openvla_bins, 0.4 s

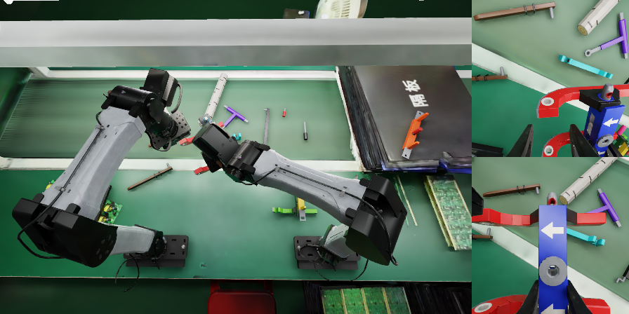R -61 -24 670, -30 -19 94, 87 -46 18, 26. L -168 -57 651, 10 18 98, 86 -50 0, 38. Camera 773, -2 -38 -92

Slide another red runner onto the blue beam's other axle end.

156 159 138 119 141 160 0 128 128 128 127 129 130 105
